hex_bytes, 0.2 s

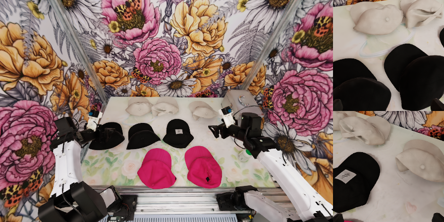R 275 572 392, -40 54 74, 88 0 47, 92. L -320 582 368, 35 59 73, 93 -11 -36, 91. Camera 795, 0 76 64, 100 0 0

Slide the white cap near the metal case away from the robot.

7FE8048008008008000017F98007FF80080080004E
